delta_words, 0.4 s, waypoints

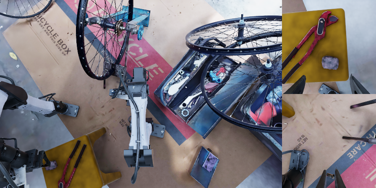R -155 857 141, -43 90 2, 7 1 100, 12. L -485 681 -156, 14 90 -42, -96 2 -28, 74. Camera 1013, -11 98 18, 99 11 0

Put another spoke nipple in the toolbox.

R right 127 up 61 away 20 tipaway 5 cw 29 tipright 18 close 5 L away 1 tipaway 0 close 1
